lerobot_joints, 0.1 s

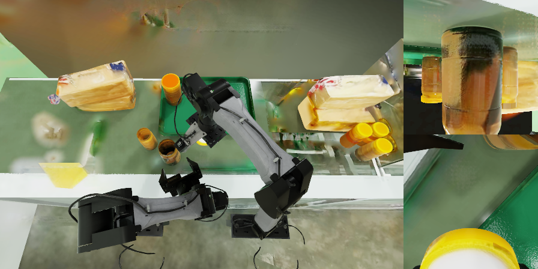R joints 36 105 106 -86 -1 -96, 282 -17 185, 3 6 -100, 74 67 7, 69. L joints -77 93 49 -68 -59 63, 190 80 101, 80 39 -46, -45 89 -3, 91. Camera 19 -2 813, 39 -1 -92, 2 -100 2
{"right_j1.pos": 36.3, "right_j2.pos": 105.4, "right_j3.pos": 106.2, "right_j4.pos": -86.4, "right_j5.pos": -0.8, "right_j6.pos": -96.3, "right_grip.pos": 75, "left_j1.pos": -76.6, "left_j2.pos": 92.9, "left_j3.pos": 49.1, "left_j4.pos": -67.8, "left_j5.pos": -59.2, "left_j6.pos": 63.1, "left_grip.pos": 99}

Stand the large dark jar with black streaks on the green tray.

{"right_j1.pos": 36.3, "right_j2.pos": 105.5, "right_j3.pos": 106.4, "right_j4.pos": -87.3, "right_j5.pos": -0.8, "right_j6.pos": -96.3, "right_grip.pos": 31, "left_j1.pos": -69.3, "left_j2.pos": 89.7, "left_j3.pos": 44.1, "left_j4.pos": -54.7, "left_j5.pos": -61.5, "left_j6.pos": 78.0, "left_grip.pos": 100}
